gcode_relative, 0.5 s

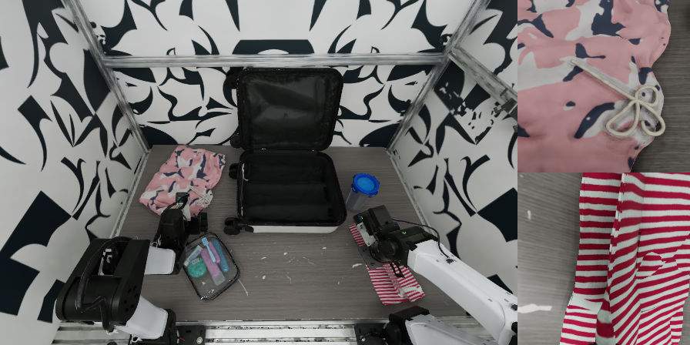R 209 -300 74, 26 -25 -93, 30 -90 32, 9. L 370 298 60, 88 0 -47, -1 -100 -3, 94. Camera -50 65 800, 63 -1 -78, -1 -100 1

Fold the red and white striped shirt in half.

T1 G91 G1 X-3.2 Y12.2 Z-8.1 A-1.1 B-1.2 C-1.3 S0.0
